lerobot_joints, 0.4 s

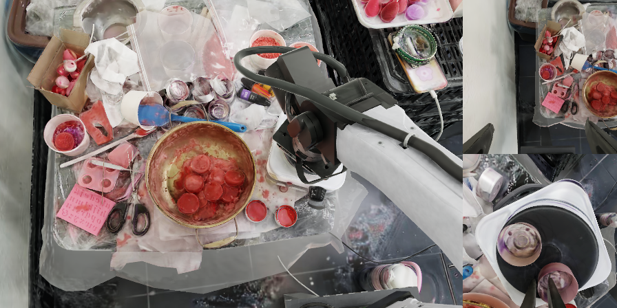R joints 19 92 59 -51 13 64, 289 -168 73, 17 -17 -97, -71 -71 0, 10. L joints 13 78 99 -84 7 11, 277 273 317, 47 -2 -88, -1 -100 2, 92. Camera 106 6 678, 29 -8 -95, -9 -99 5
{"right_j1.pos": 19.1, "right_j2.pos": 91.9, "right_j3.pos": 59.0, "right_j4.pos": -51.3, "right_j5.pos": 13.4, "right_j6.pos": 63.7, "right_grip.pos": 11, "left_j1.pos": 12.8, "left_j2.pos": 77.8, "left_j3.pos": 98.8, "left_j4.pos": -84.4, "left_j5.pos": 7.4, "left_j6.pos": 11.4, "left_grip.pos": 100}

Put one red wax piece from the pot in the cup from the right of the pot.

{"right_j1.pos": 19.2, "right_j2.pos": 90.3, "right_j3.pos": 61.8, "right_j4.pos": -53.7, "right_j5.pos": 13.6, "right_j6.pos": 63.7, "right_grip.pos": 21, "left_j1.pos": 12.8, "left_j2.pos": 77.8, "left_j3.pos": 98.8, "left_j4.pos": -84.4, "left_j5.pos": 7.4, "left_j6.pos": 11.4, "left_grip.pos": 100}
